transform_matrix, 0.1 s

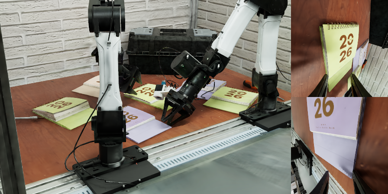R 107 40 27, 0 69 -72, 23 -70 -67, 44. L 334 21 63, 21 -72 -66, 20 -63 75, 40. Camera -753 683 563, 77 -50 -39, -54 -84 1
right matrix: 0.973 0.232 0.004 0.107 0.164 -0.701 0.694 0.040 0.164 -0.674 -0.720 0.027; gripper: 0.044
left matrix: 0.955 0.202 0.215 0.334 0.295 -0.630 -0.719 0.021 -0.010 0.750 -0.661 0.063; gripper: 0.040

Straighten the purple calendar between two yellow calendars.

right matrix: 0.978 0.206 0.041 0.096 0.124 -0.723 0.680 0.060 0.170 -0.659 -0.732 0.023
left matrix: 0.955 0.202 0.215 0.334 0.295 -0.630 -0.718 0.021 -0.010 0.750 -0.662 0.063; gripper: 0.039
